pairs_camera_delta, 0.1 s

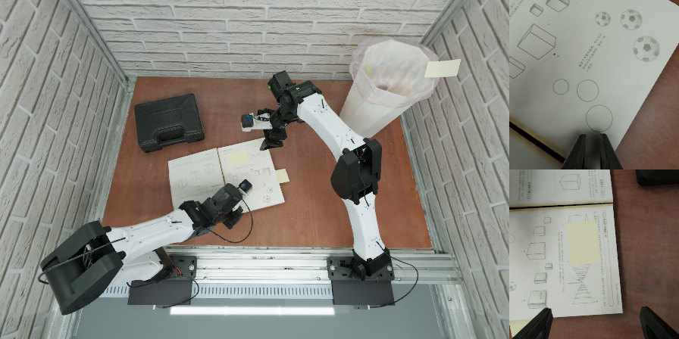R 21 -111 839, -52 39 76, -19 -92 35, 78. L -60 124 828, 35 0 94, 71 65 -26, 15. Camera 844, 2 -38 -92

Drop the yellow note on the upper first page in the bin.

R: position x=-13 y=+15 z=+8 rotation rx=-2.4 ry=-2.1 rz=-3.6 grip=+1 | L: position x=+1 y=-3 z=+7 rotation rx=+0.9 ry=-0.4 rz=-0.7 grip=-1
